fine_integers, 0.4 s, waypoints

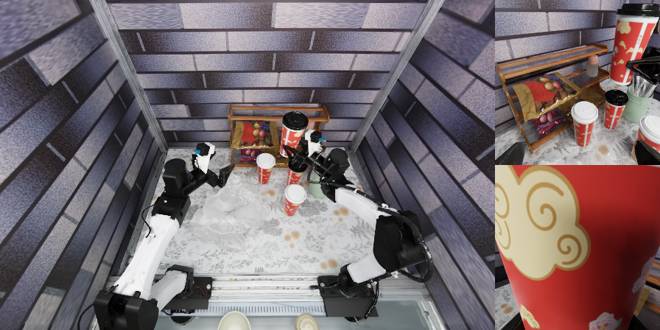R 437 -105 353, 70 70 14, 71 -71 0, 69. L 334 158 367, 75 -65 -11, -65 -76 2, 94. Camera -125 69 899, 64 0 -77, 0 -100 0
43721,-10547,35252,-16187,-6717,-18597,6903,33410,15811,36655,19176,-6956,17108,9444

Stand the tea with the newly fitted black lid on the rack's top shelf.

56160,-15180,38929,-18504,-3930,-20905,6742,33953,16762,37111,19702,-6817,17227,9462
